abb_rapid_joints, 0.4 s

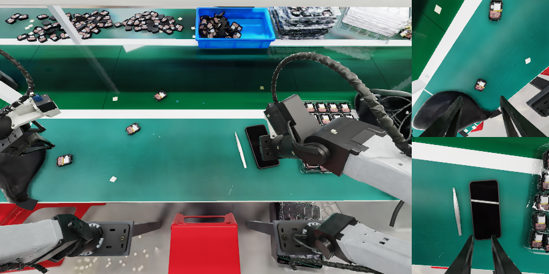R joints 31 74 45 -41 11 22, 247 -196 90, 37 1 -93, 12 -99 4, 29. L joints 34 88 71 -68 12 84, 252 437 142, 18 -13 -97, -76 -65 -5, 62. Camera 57 -2 562, 42 -1 -91, 0 -100 1
T_ROB_R: MoveAbsJ [31.4,74.4,44.6,-41.0,11.0,22.2], vmax, fine, tool0;
T_ROB_R: g_MoveTo 29.5;
T_ROB_L: MoveAbsJ [34.0,87.7,70.5,-68.4,12.3,83.6], vmax, fine, tool0;
T_ROB_L: g_MoveTo 61.5;

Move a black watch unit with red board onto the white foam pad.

T_ROB_R: MoveAbsJ [17.4,68.9,46.6,-47.4,4.7,9.0], vmax, fine, tool0;
T_ROB_R: g_MoveTo 40.6;
T_ROB_L: MoveAbsJ [36.0,93.0,67.9,-65.3,10.4,98.0], vmax, fine, tool0;
T_ROB_L: g_MoveTo 61.6;
